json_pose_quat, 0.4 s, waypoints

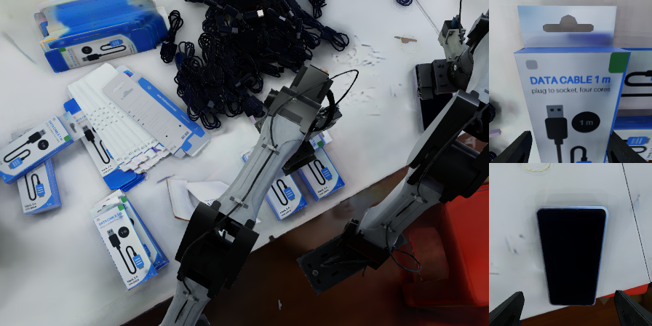R 182 -526 65, -1 2 -100, -44 -90 -2, 92. L 242 -189 48, -1 0 -100, -100 -1 1, 71. Camera 75 -6 1078, 17 -10 -98, -49 -87 0
{"right": {"position": [0.182, -0.526, 0.065], "rotation": [0.010, -0.975, 0.224, 0.006], "gripper": 0.092}, "left": {"position": [0.242, -0.189, 0.048], "rotation": [0.002, 0.711, -0.704, -0.005], "gripper": 0.071}}

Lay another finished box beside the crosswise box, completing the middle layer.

{"right": {"position": [0.183, -0.526, 0.066], "rotation": [0.010, -0.974, 0.224, 0.006]}, "left": {"position": [0.241, -0.185, 0.044], "rotation": [-0.001, 0.711, -0.704, -0.008], "gripper": 0.082}}
